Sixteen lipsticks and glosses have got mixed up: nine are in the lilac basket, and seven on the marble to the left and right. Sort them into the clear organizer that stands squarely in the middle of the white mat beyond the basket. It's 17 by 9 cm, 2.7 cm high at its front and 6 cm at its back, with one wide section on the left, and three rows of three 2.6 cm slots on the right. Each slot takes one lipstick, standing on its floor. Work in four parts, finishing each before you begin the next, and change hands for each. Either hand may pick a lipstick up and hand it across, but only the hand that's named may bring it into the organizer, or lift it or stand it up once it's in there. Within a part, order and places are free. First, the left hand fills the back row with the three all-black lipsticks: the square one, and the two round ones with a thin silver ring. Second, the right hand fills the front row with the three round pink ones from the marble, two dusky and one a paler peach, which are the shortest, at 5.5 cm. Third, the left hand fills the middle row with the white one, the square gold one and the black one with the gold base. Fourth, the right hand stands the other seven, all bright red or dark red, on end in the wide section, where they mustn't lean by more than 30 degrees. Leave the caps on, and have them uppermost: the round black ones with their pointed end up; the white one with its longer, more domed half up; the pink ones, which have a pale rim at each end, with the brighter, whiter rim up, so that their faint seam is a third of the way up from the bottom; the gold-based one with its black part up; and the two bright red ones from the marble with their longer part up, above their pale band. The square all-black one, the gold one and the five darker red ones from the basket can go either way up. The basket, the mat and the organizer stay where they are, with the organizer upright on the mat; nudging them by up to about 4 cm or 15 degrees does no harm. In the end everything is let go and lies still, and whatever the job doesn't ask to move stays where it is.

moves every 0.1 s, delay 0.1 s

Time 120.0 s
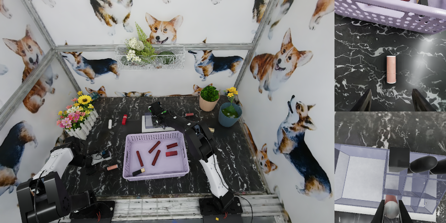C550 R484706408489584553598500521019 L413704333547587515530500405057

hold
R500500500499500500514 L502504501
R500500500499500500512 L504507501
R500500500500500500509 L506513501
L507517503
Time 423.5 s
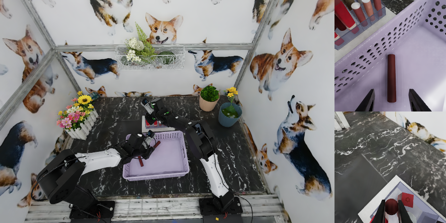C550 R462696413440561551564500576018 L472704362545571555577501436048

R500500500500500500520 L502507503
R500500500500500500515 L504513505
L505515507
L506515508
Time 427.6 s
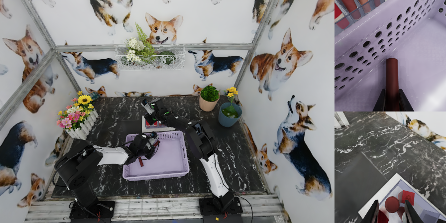C550 R462696412440563550564500577036 L475714366544572554577501436018

R500464504501500503500 L493464494508500492490
R501457504500500505500 L493465496509500491490
R508452501494501510500 L494463502510500490490
R513449498488501514500 L495460508511500488490
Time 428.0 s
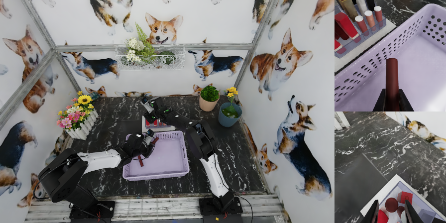C550 R462693413441564549564502576036 L474701365550563560577500436018

R520446494483502518500 L498458516512501487490
R523440492482502521500 L500459519513501487490
R524438486481501522500 L502462523514502487490
R522439480481500523500 L504461526515502487490
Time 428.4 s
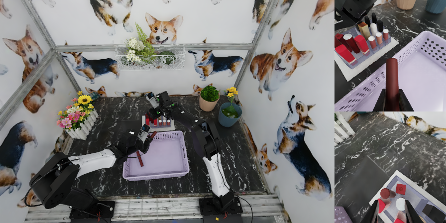C550 R469687413435565540566523571036 L472692369555552566578497437018

R523443476481499522500 L506460531516503487490
R525448473480499522500 L508462534516503487490
R526455470479499521500 L509464535516503487490
R525460471480498519500 L508467532516503488490
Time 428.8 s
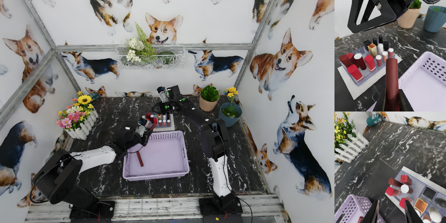C550 R477676409425558530562548562036 L473684378559539570578495437018

R518465474484498516500 L507470525514503489490
R514465476488497515500 L506472521513502490490
R511466478490497513500 L505474517512502491490
R511466480492498512500 L504476516510502492490
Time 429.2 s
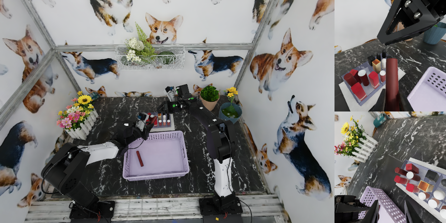C550 R484673404418553522556566551036 L474679386563527573576495436018

R510467484494498510500 L502478514509501493490
R508470486496498508500 L502481510507501494490
R509469486496498509500 L502481510507501494490
R511467484495499510500 L502481512508501494490
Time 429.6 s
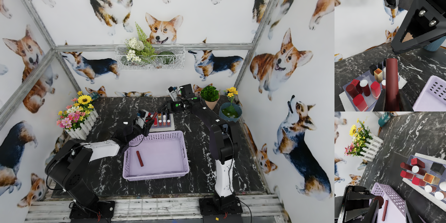C550 R486670402415549517551573545036 L475676389565521574576495435018

R510468485496499508500 L500484511507501495490
R508469488499499507500 L500487508506501496490
R503473491501498505500 L500489504504501497490
R502476491502498504500 L501489503504501497490
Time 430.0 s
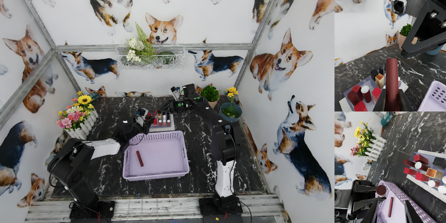C550 R488668400413546516548577541036 L475674392565517574575495434018

R502477492502498504500 L500490502504500497490
R502477493502498504500 L500491502503500497490
R502478494503499503500 L499493502503500498490
R502484497502499502500 L499497501
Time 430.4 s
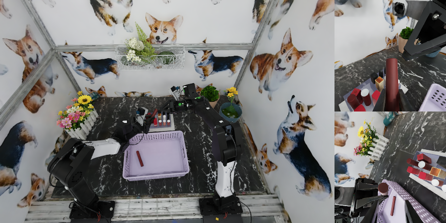C550 R488665398412544514546578541036 L475672392566514574575495434018

R501492499 L500498501
hold
R500501502
R500501502
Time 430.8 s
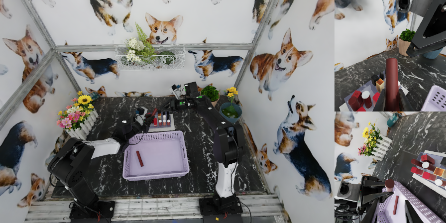C550 R489661397411543514544579543036 L475671392566512574575496434018

R500501502
R500502502
R500503502
R500503502
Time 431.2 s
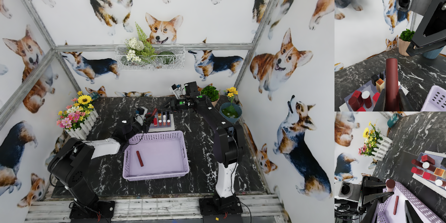C550 R489661398411543514544579543036 L475671392566512574575496434018

R500504502
R500504501
R500504501
R500504501
R500504501
R500504501
R500504501
R500504501
R500503501
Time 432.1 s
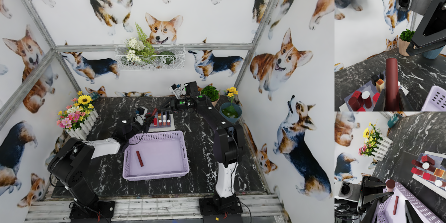C550 R489661398411543514544578543036 L475671392566512574575496434018

R500502501
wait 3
R497501500
R493501501
R488502502
R485503504
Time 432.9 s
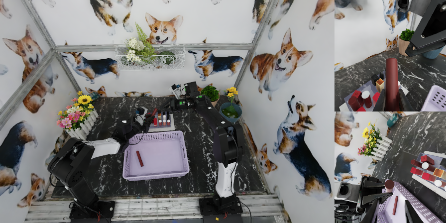C550 R488662398411543514545579543036 L475671392566512574575496434018

R482503503501500501500
R482500503
R487497503
R489498503
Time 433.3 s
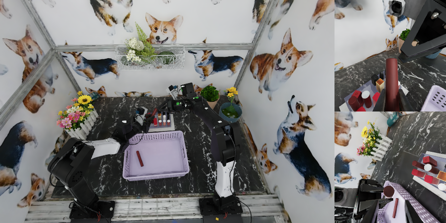C550 R484664399411543514544579543036 L475671392566513574575496434018

R489500503
R490500502
R490500502
R490499502
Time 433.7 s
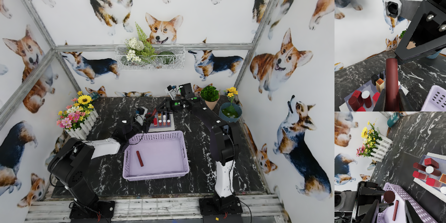C550 R482665399411542514544579543036 L475671392566513574575496434018

R490499502
R490499502
R492497501
R493496502
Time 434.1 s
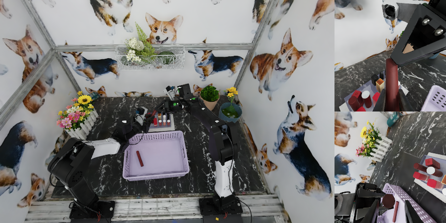C550 R481666399411543514544579543036 L475671392566513574575496434018

R494496502
R495496501
R495496501
R495496500
R495496500
R495496500
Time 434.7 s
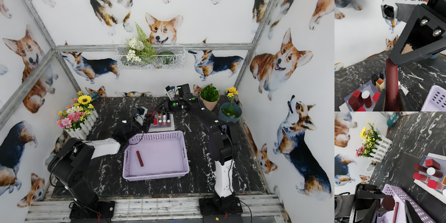C550 R480666400411543514544579543036 L475671392566513574575496434018

R497496501
R499497501
hold
hold
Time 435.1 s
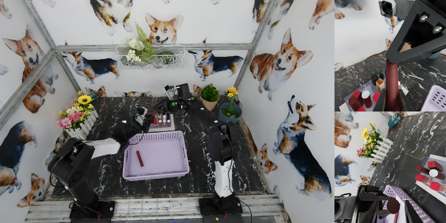C550 R479665400410542515544578544036 L475671392566513574575496434017

R501501500500500500473
R501501500500500500473
R501501500500500500486
R500500498500499500493
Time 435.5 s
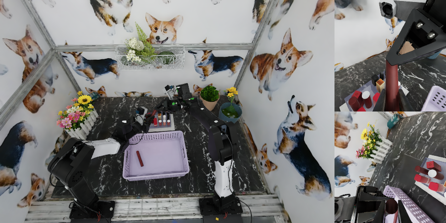C550 R479665400411542516545578543017 L475671393566512574575496434017

R500500498500499500493
R500500498500499500493
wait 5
L500501500500500500518
L500501500500500500518
L500501500500500500514
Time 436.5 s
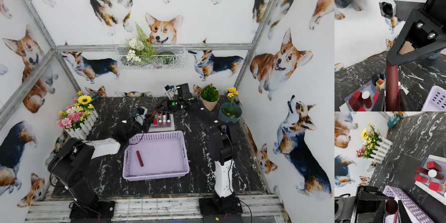C550 R479665400411542515545578544017 L475671393566512574575496434027

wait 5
L499498496
L498497494
L493493489
L488489484
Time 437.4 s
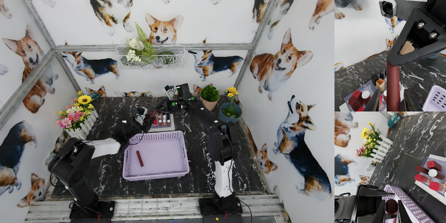C550 R479665400411542515544578544017 L475672392566513574575496434034

L482489476496497501520
L480488471493493501520
R499500503503501498490 L479499469487487502510
R498501506505501496490 L478511470483482503500
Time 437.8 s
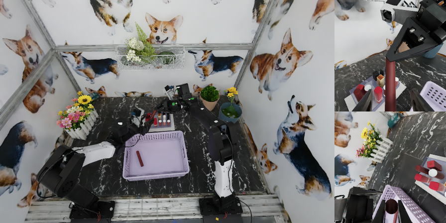C550 R479665400411542515544578544017 L471667386563514576577494437053

R497501511510501492490 L481525469479480505500
R496502516514502488490 L478533471476478506500
R496505521517503485490 L476537473476476506500
R498509522518504483490 L475538473476475506500
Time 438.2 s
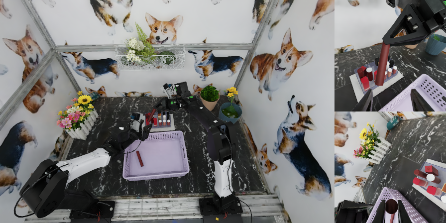C550 R478663402413545518548572550017 L469669377551528581586487450053

R499512524519504481490 L475538473477474506500
R500512525520505480490 L475536473478474506500
R500511526520505480490 L476531474479474506500
R501510526520505480490 L477526476481474505500
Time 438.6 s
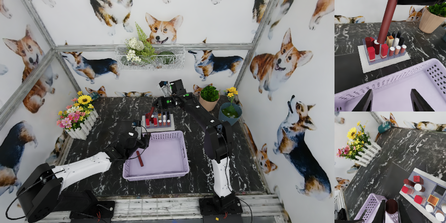C550 R476664407421554529559555560017 L466681368533549581595484472053

R501509527521505480490 L478527476481474505500
R502508527521505480490 L478533475480474506500
R502508527521505480490 L477536473479474508500
R502506527521505481490 L477535472479474508500
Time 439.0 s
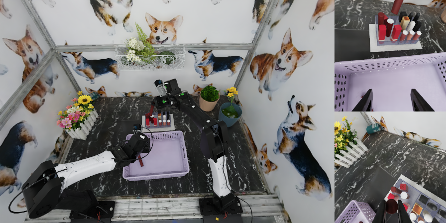C550 R474666413431560541567533566017 L464688361515565575598483495053

R502506527520505482490 L477531471481475508500
R502504526519505483490 L477527472483477507500
R502500524517505486490 L477521476486480507500
R503500519514504491490 L478516479488483507500
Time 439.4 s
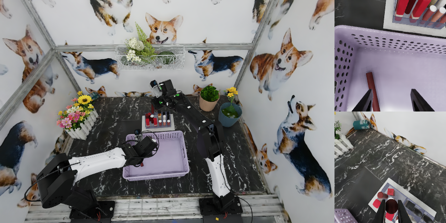C550 R473669417441563551572512568017 L462697354499578562598488517053

R503500515510503495490 L481512482490486507500
R503501513508502497490 L483511483492488506500
R503504510505502497490 L484510484492490506500
R503506508504502497490 L486507486494493505500
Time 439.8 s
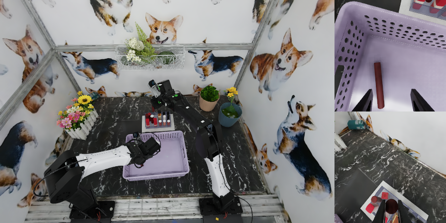C550 R473668420444562556573504569017 L460701351489583554595492531053

R503507508504502498490 L488506487494494505500
R503508507503502498490 L489506486494494505500
R502508507503502498490 L489507485493494505500
R502505507504502498490 L488506486493495505500
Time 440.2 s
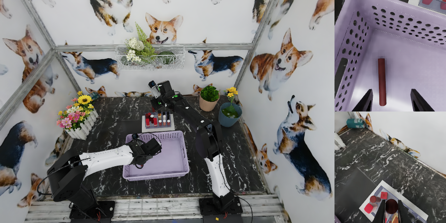C550 R473670420445562556573503569017 L459702349486585551593494536053

R502504507504502498490 L488504488494496505500
R503505507503502498490 L489502490496498504500
R502503507503502499490 L490501492497498504500
R502502507504502499490 L490501492497499505500
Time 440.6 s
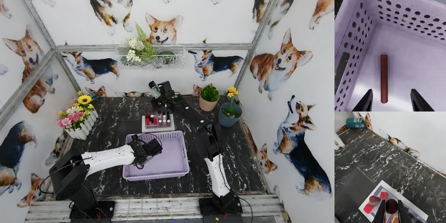C550 R473670420445562556573503569017 L459703348484586548592495539053

R502502507504502499490 L490501492497499505500
R502502506503502498490 L491501493497499504500
R502500504 L494500496498500503500
R501500503 L496500498
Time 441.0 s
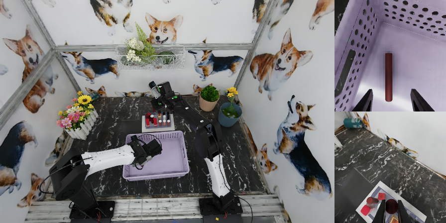C550 R474671421446561558574501568017 L457704346481587545592499540053

hold
hold
hold
hold
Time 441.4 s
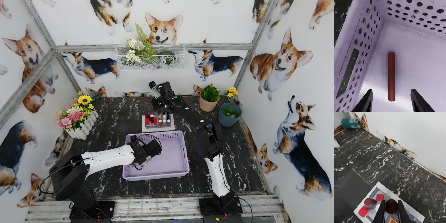C550 R474670422447561559574499567017 L456704346480587545592500540053

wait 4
R500500499
R500502499
R500504498
R500505498
R500507498
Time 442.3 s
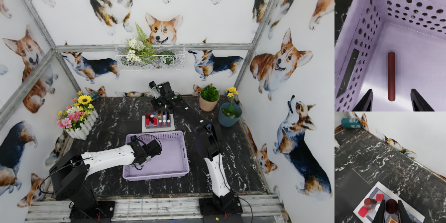C550 R474671422447561559574499567017 L456704346480587545592501540053

R500506498
R500505499
R500505499
R500505499
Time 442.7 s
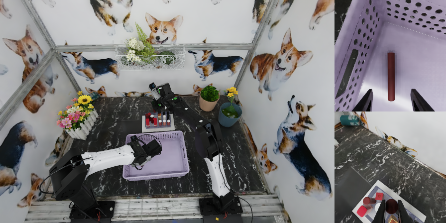C550 R474674421447562558574500567017 L457704346480587545592500540053

R500506499
R500507499
R500506499
R500506500
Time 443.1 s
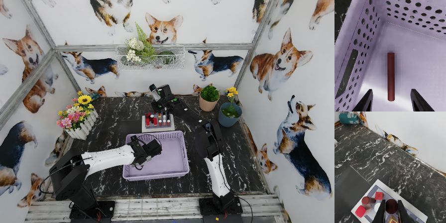C550 R474677421447562558574500567017 L457704346480587545592500540053

R500507500
R500505500
R500506499
R500507499
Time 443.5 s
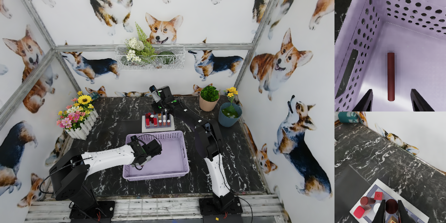C550 R474678421447561559574500567017 L457704346480587545592500540053

R500507499
R500507499
R500507500
R500509500
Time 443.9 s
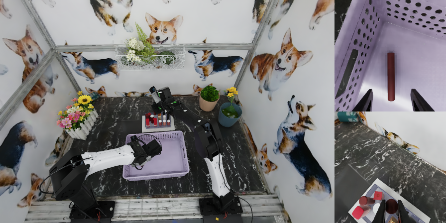C550 R474680421447561559574500567017 L457704346480587545592500540053

R500510500
R500512500
R500512500
R500513500
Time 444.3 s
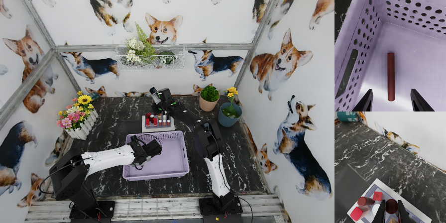C550 R474682422447561559574499567017 L457704346480587545592500540053

R500513500
R500512500
R500513500
R500513500
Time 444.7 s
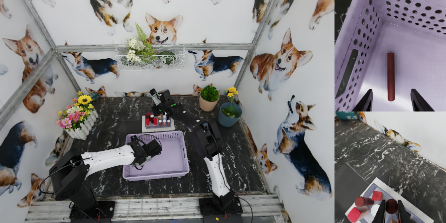C550 R474685422447561559574500567017 L457704346480587545592500540053

R500513500
R501513499
R501513499
R501512499
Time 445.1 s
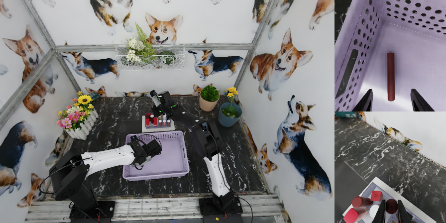C550 R474688422447561559574500567017 L457704346480587545592500540053

R500511500
R500512500
R500512499
R501513499
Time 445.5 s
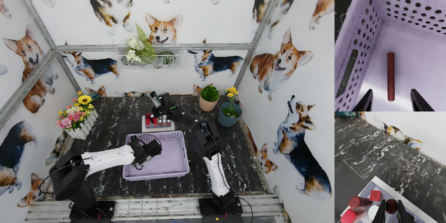C550 R474690422447561559574500567017 L457704346480587545592500540053

R501512499
R500511499
R501511499
R501510499
